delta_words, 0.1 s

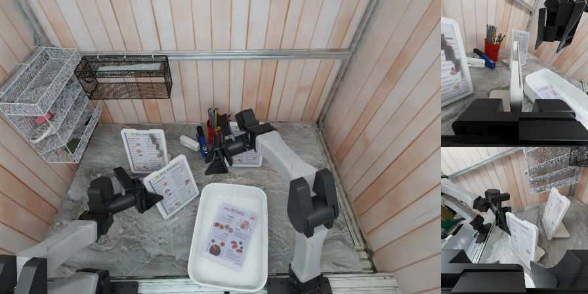R -48 665 454, -94 32 -16, -6 30 95, 62. L -226 764 392, 77 29 57, 64 -28 -72, 12. Camera 877, -1 78 63, 100 1 0

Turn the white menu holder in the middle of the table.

R right 0 tipaway 0 open 1 L left 6 tipnear 1 cw 7 close 12
